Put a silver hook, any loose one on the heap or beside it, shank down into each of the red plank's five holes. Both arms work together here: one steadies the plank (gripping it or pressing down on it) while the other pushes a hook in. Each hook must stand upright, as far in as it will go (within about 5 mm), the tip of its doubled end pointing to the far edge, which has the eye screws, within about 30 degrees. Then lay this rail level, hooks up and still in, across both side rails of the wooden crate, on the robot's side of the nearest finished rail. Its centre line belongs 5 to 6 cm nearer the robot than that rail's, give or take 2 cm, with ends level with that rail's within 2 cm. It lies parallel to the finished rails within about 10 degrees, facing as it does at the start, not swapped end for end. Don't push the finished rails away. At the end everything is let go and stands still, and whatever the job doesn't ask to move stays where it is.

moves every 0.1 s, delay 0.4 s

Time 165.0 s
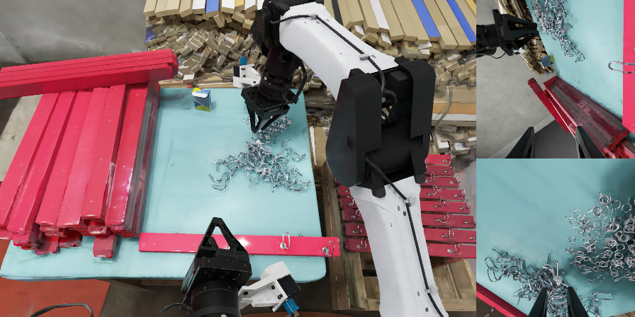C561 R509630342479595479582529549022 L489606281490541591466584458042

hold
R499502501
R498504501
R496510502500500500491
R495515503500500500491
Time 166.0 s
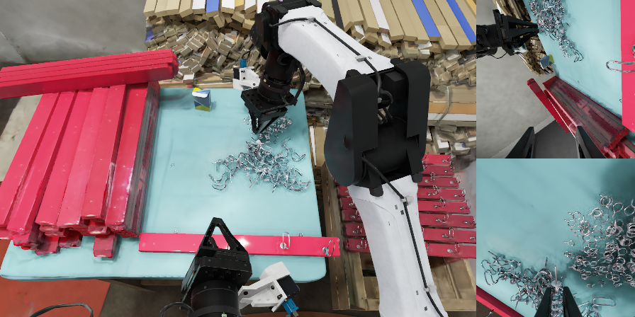C561 R509633343479595478582529549013 L488606281490542590465583458042

R494517496
R494513497
R495511498
R495507498
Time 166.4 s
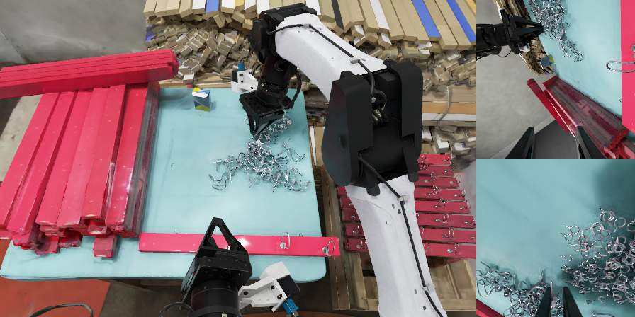C561 R507637344478596480582529550013 L488606281490542590465583458042

R496507497
R496507496
R496506496
R497505497
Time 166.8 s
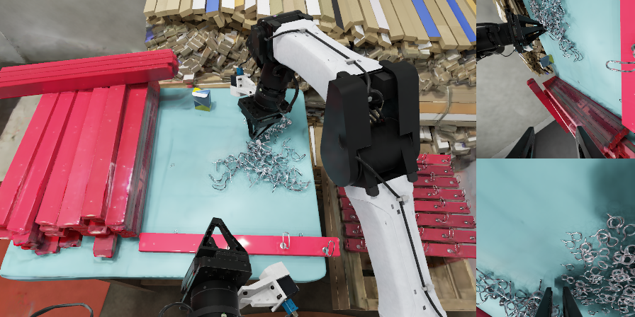C561 R507639344478596481582529550013 L488606281490542590464583458042

R499503498
hold
hold
hold
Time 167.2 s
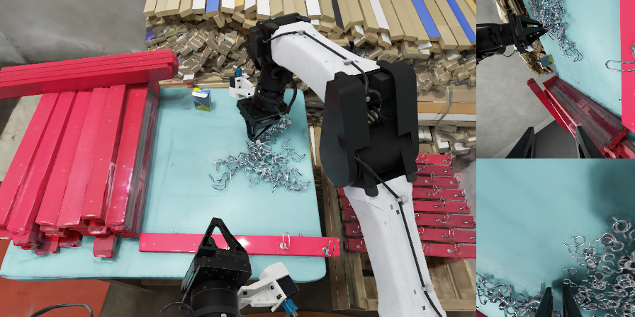C561 R506640343479596480582529550013 L488606281490542590464583458042

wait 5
R500501500500500500493
R500501500500500500493
hold
hold
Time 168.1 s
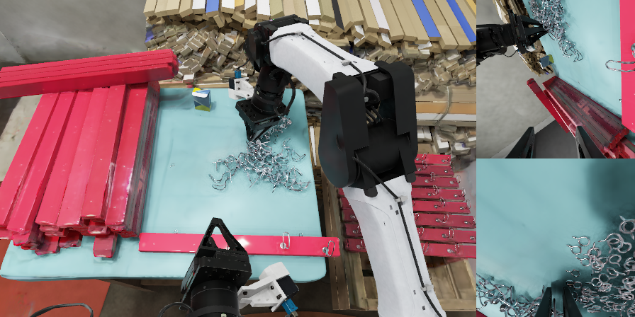C561 R506640343479596480582529549013 L488606281490542590464583458042

hold
hold
R500499499500500500496
R500499499
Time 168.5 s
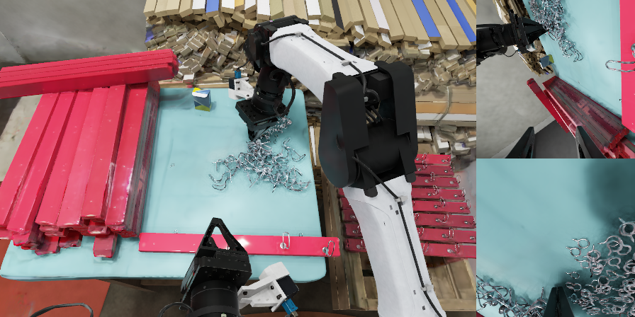C561 R506640343478596480582529549003 L488606281490542590464583458042

R500499500
hold
hold
hold
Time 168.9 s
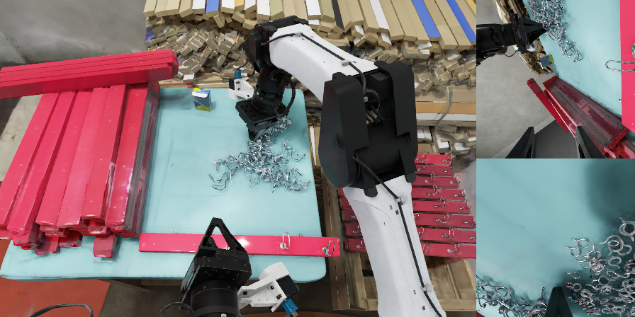C561 R506640343478596480582529549001 L488606281490542590464583458042

hold
R500496501
R500493502
R500489503
R499485504
R500485504
R500486501
R501491499
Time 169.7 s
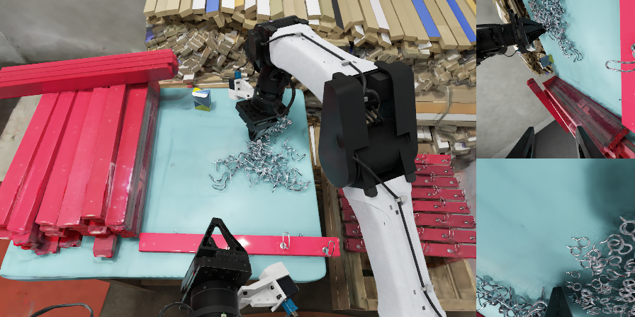C561 R506640343479596480582529549001 L488606281490542590464583458042

R501494500
R500495501
R500496502
R500496502
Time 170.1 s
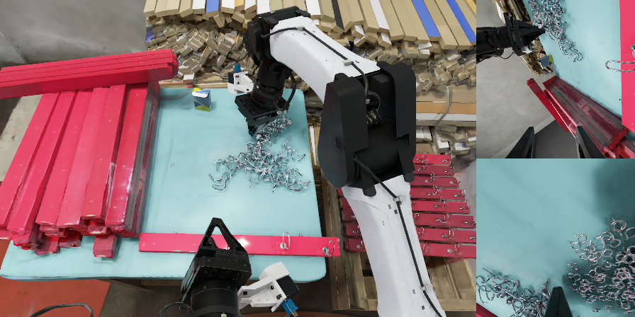C561 R506637344478596480582529549001 L488606281490542590464583458042

R500496502
R500497502
R500498502
hold
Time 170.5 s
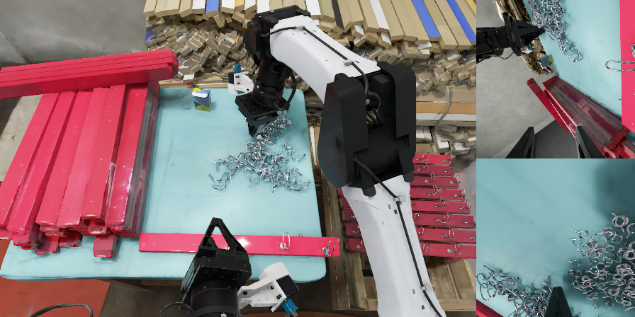C561 R506636343479596480582529549001 L488606281490542590464583458042

hold
hold
hold
hold
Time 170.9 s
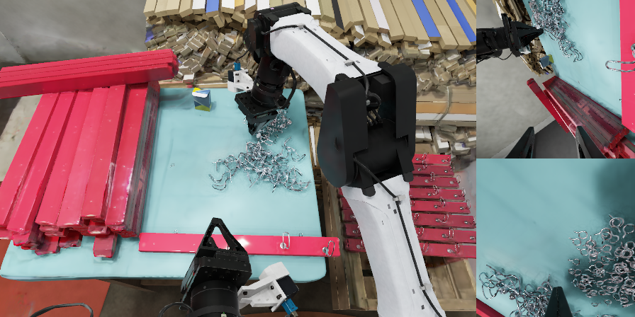C561 R505635344478596480582529549001 L488606281490542590464583458042

R500495500 L503500507502500500500
R500491500 L507501515503500500500
R497480496503502497500 L515501534507500501500
R494471491506505494500 L525499548511502502500
R486460478514510486500 L532498558514504502500
R477445471524514481500 L538495560515506501500
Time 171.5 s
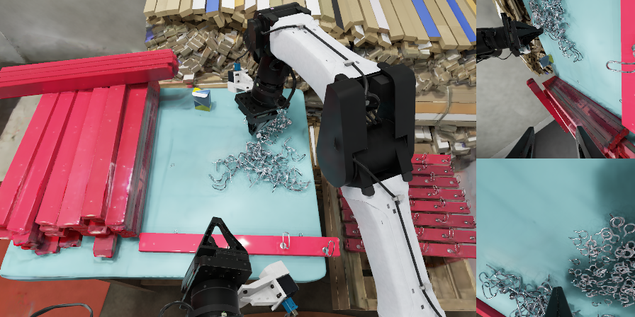C561 R505635344478596480582529549001 L488607282488542590465583457042

R471438474532516479500 L536490551514506499500
R471440483536518480500 L532486545513505497500
R485459494529518484500 L525483530510505495500
R499476501521517487500 L520483517507505494500
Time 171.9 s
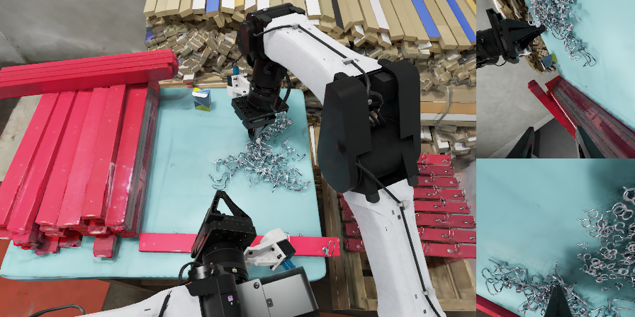C561 R503630334491598483588516545001 L490612297484536592460583461042

R508487507514513492500 L517486508505504494500
R511489509510509495500 L513490504503503495500
R509490506507505497500 L509494503502502496500
R506490505506503499500 L508494502501502496500
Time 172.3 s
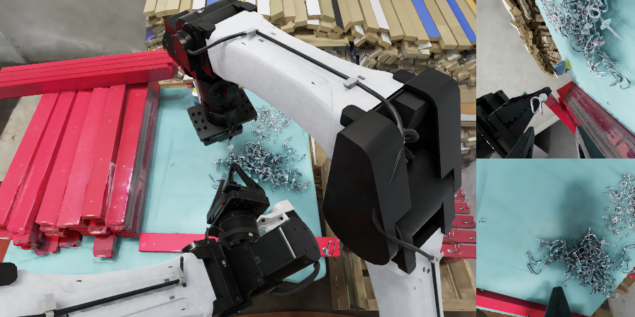C561 R491616326506599509592491538001 L495612308486528595458585469042

R505490504506502499500 L508494502501502496500
R505490504505502499500 L507495502501502497500
R504489504505501500500 L505496502501501497500
R501489504505501501500 L504497501
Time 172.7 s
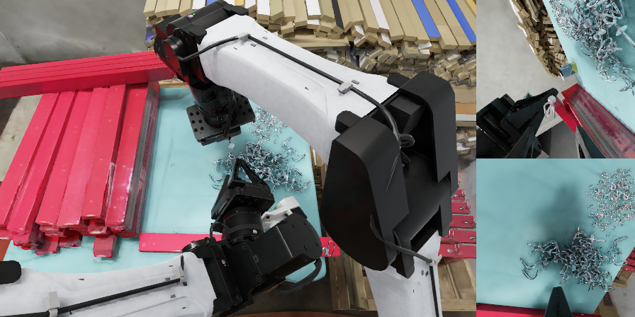C561 R493616327510599513594486531001 L497610309488526596459586471042

R500491502503500502500 L502498501
R499496502
hold
R499504499
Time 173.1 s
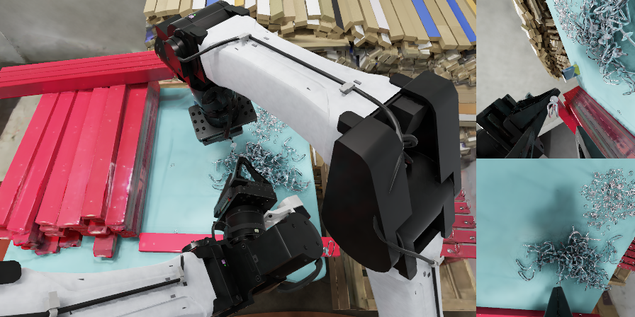C561 R495614328512598516594484529001 L498610309489526596460587472042

R499504499
R499504499
R500503499
R499503499
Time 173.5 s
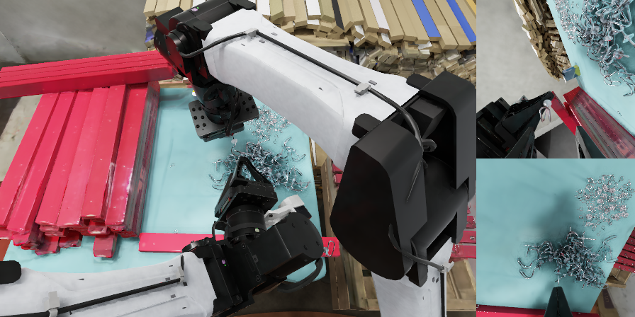C561 R495613328511598517594484529001 L498609309490526596461588472042

R499503499
R499503499
R500503499
R500503499
R500502499 L500499502
R499502500 L499499504
L499498508500501499500
L499497512
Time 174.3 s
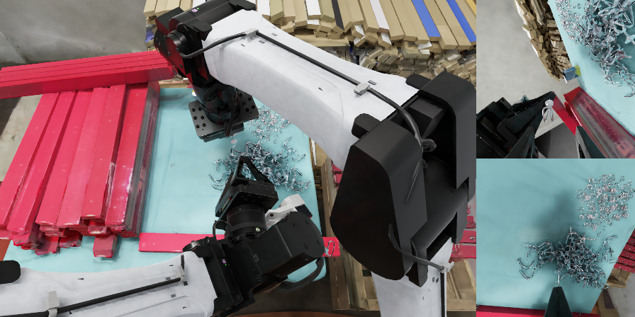C561 R495613328511598517594485529001 L498609309490525596461588473042

L500498513
L501500513
L502502511
L503504511
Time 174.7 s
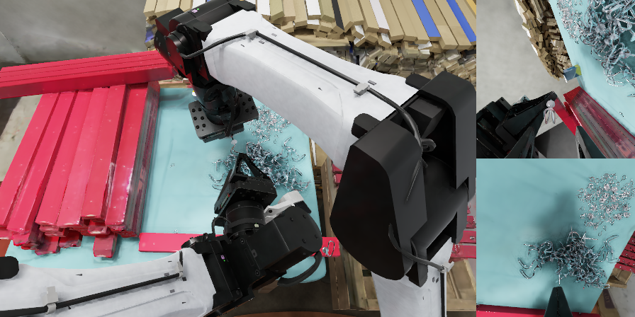C561 R495613328511598517595485529001 L497609312489526596462588472042

L503502508
L503501506
R499498501 L504500503501502500484
R499498501 L503500502501502500484
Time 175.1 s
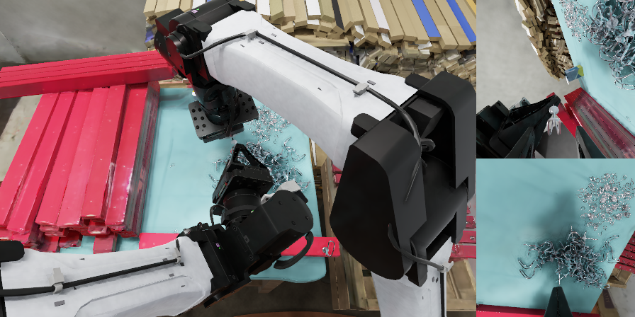C561 R495613328511598516594485529001 L497609316489526596462588472042

R499498501 L503500501501502500491
R500498501
hold
L500502499
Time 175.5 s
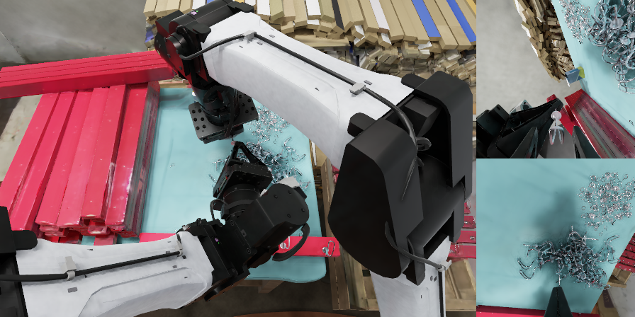C561 R495614328511598516594485529001 L497609317490526596462588472027

L500503499500501501473
L499503499499500501473
L500500499500500500489
L500499499500500500490
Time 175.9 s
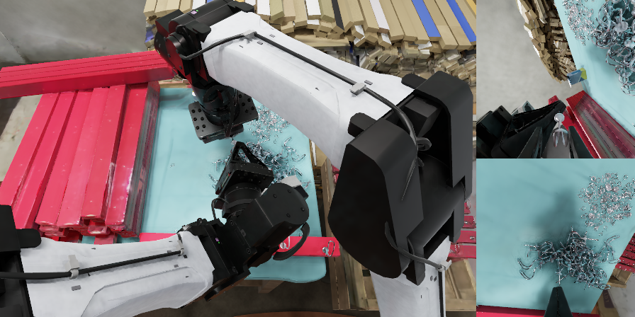C561 R495614328511598516594485529001 L498609318491525596462589474027

L500499499500500500490
hold
hold
hold
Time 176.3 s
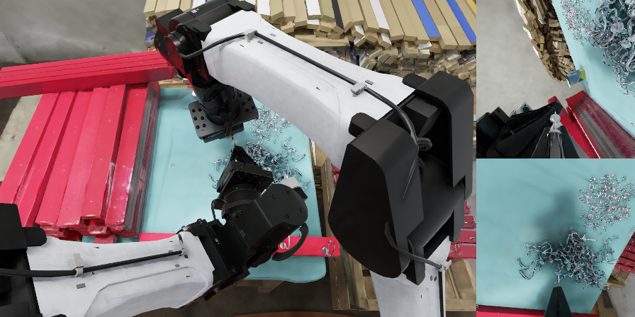C561 R495613328511598516594485530001 L497610318491525596461588473011

hold
hold
R500500499500501500520
R500500499500501500520
R501500500500501499514
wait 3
R500499501
R500498500
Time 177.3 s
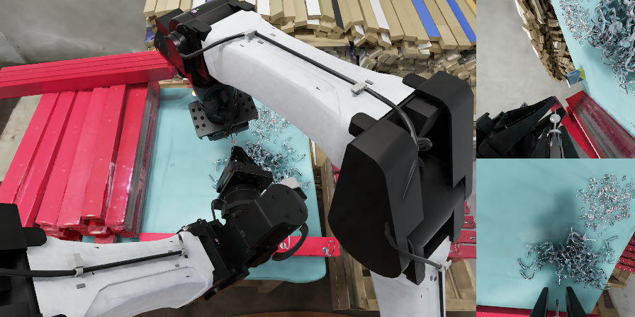C561 R495613328511598517595485529019 L497610317491525596461588473011

R500490499
R500483498
R504478500 L500499496
R510478500 L501499492500499499490
R521484502 L495498485497492493490
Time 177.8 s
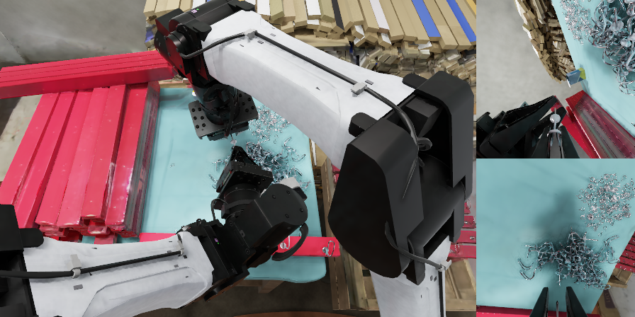C561 R495613328511598516595485528019 L497609317491525596461588473011

R529488504 L489498479494486487490
R536488509 L476497475489475477490
R538487509 L464500470484466470490
R535486508501496500500 L452508465480459467490
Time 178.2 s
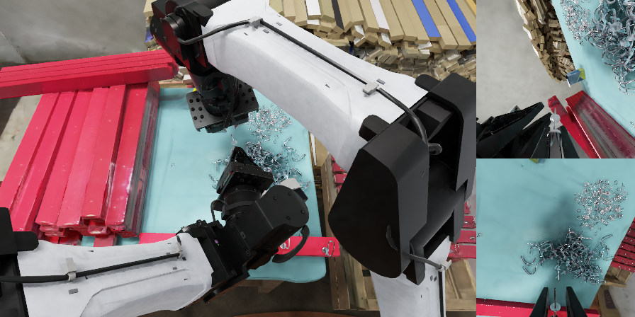C561 R495608328510598517595485528019 L497609315491527596463588472011

R531486508502496501500 L443516459476455465490
R523488506502495501500 L439519454473453461490
R516489505502496501500 L438519451472450459490
R506491500502496502500 L440518451472450458490
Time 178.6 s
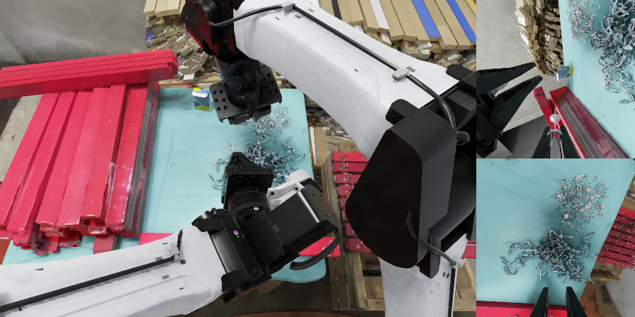C561 R507607332513598515595484526019 L495605311479540589498591459011

R500493496502496503500 L449520452472453460490
R491495482505496507496 L457523452472456460490
R482495471509495511500 L461528451471458461490
R470496457513495517491 L467531453472463464490
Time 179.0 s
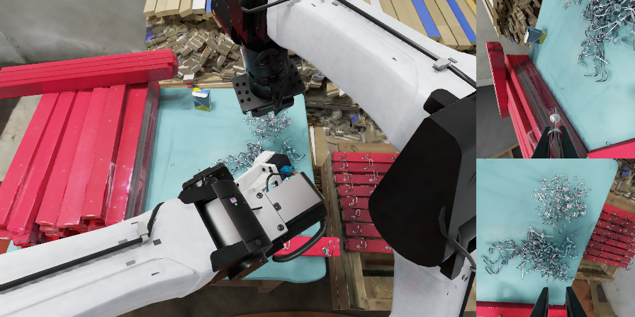C561 R513606334513598515595483527019 L480608300469569565554569452011

R455496451518494522493 L474530456474467466490
R448500450520495526494 L484529465479477474490
R446503453521496527500 L492527474483486481490
R445506456520498528493 L499524483488495489490
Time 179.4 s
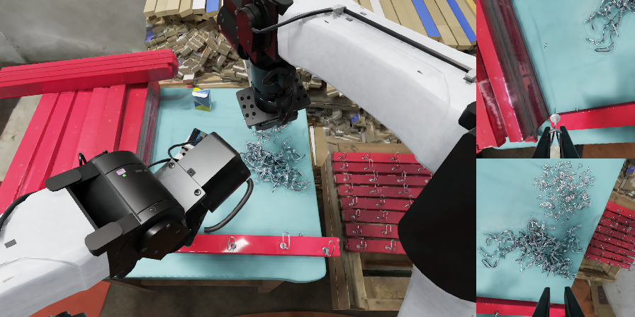C561 R513608324509598517595487529013 L465612290482591537594527478011

R445507457520499529495 L501520490492500494490
R447509459520500529500 L502514495495502497490
R449509461520501529500 L501510497497503498490
R456512475517503525500 L500507496497503499490
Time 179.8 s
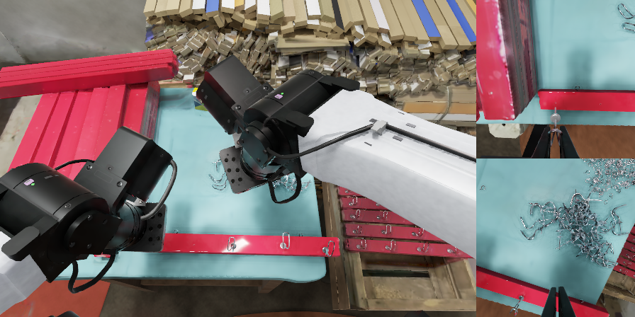C561 R501612302487594531593500537000 L459619282497598519600503500011

R463514488515504522500 L500507495496503500490
R473517504511506518500 L500506495496503500490
R480524510509505513500 L499505495496502501490
R484525511506503510500 L499505495496502501490
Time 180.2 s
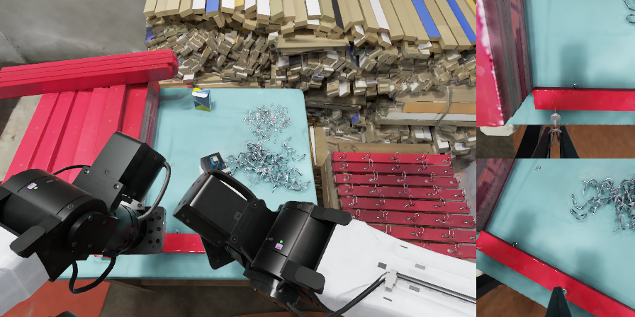C561 R489622283467585541589513544000 L459621282500598519600500500011

R485522510506502508500 L499505495497502501490
R486512508505501508500 L499504495497501501490
R488506507505501507500 L499503496
R494505504504500505500 L499501498
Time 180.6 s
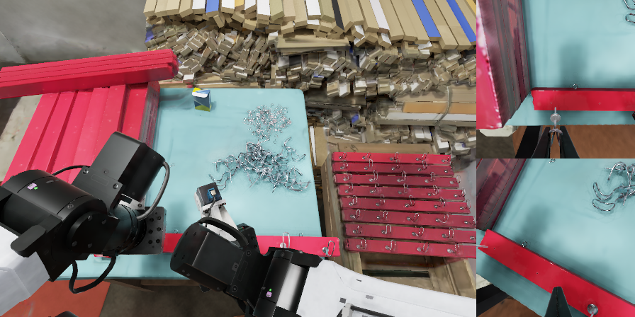C561 R485633282462580547589518541000 L459622282500598518600500499011

R498505502502500502500
R501505500
R502505499
R502505499
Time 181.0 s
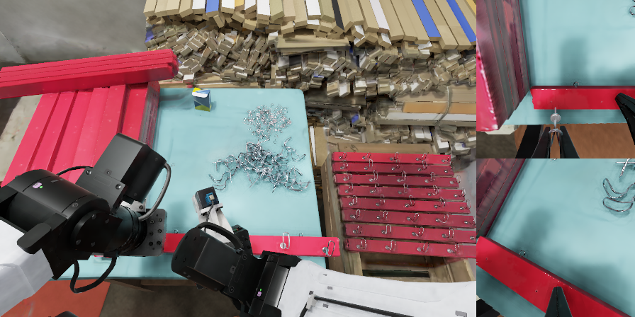C561 R481636284458576550588523541000 L459623281500599516600500498011

R502505499
R503505499
R504505498
R504505498
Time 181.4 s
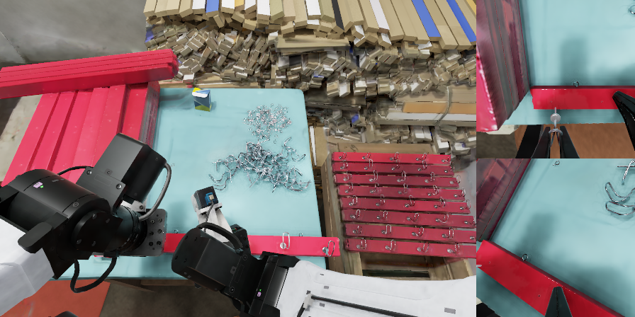C561 R481636285457575550588523541000 L459623281500599516600500498011

R504505498
R504505498
R504505498
R504505497
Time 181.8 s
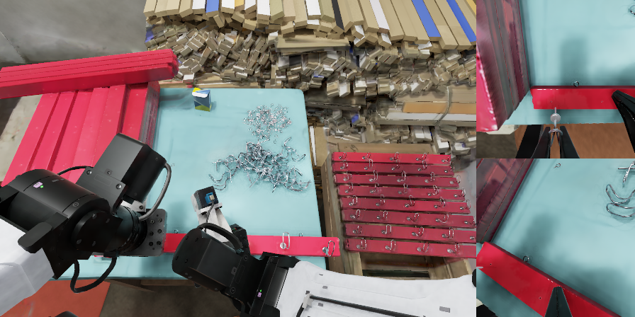C561 R481636285456574551588524541000 L459623281500599516600500498011

R504505498
R504505498
R504504498 L500501500
R504504498 L499502500
R504504498 L498504500
R503504498 L498506500
R502503498 L498507501
R502503498 L498507502
R502503498 L499505503
R502503498 L501504503
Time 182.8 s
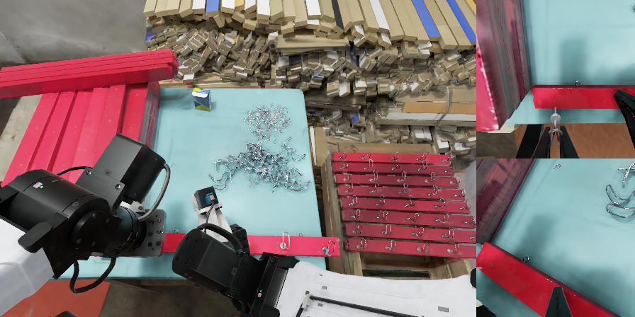C561 R480636285456574551588524541000 L458623281499599515600501499011

R502503498 L502502503
R502503498 L502502502
R502503498 L502502502
R503503498 L501503502
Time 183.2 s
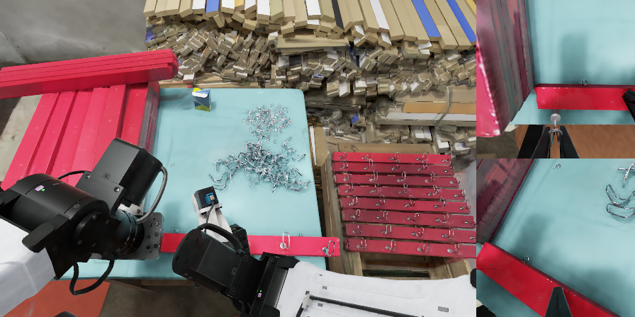C561 R480636285456574551588524541000 L457625280499599514600501500011

R502503498 L501503502
R502503498 L501502501
R502503498 L501502501
R502503498 L501502501
